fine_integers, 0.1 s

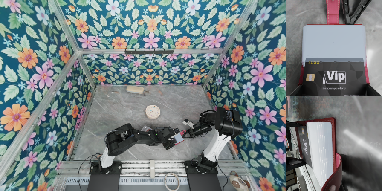R 200 -251 11, -16 79 -60, 22 -56 -80, 0. L 179 -131 25, 25 -55 -80, -91 -40 -1, 84. Camera -110 62 911, 62 0 -78, 0 -100 0
19987,-25083,1059,-21869,-3367,509,0,17857,-13056,2543,22523,-14701,7662,8431

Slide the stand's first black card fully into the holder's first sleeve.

19894,-24882,864,-21856,-3444,549,0,18138,-13708,2418,22198,-14484,8121,6376
